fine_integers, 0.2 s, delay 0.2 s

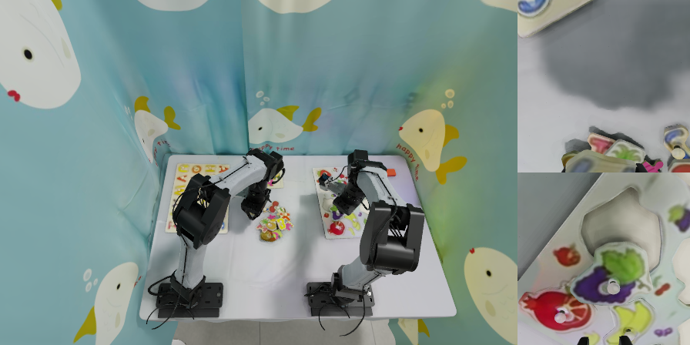R 264 -271 69, -1 0 -100, 70 -71 -1, 20. L 252 34 66, -22 9 -97, 88 -41 -24, 38. Camera -115 18 930, 52 0 -85, -1 -100 0
26361,-27147,6926,-29034,-11880,161,1950,25155,3414,6627,-24732,-15839,1956,3782

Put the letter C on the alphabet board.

26356,-27145,6938,-29049,-11886,159,1862,25245,5818,6359,-25302,-15454,1728,2458
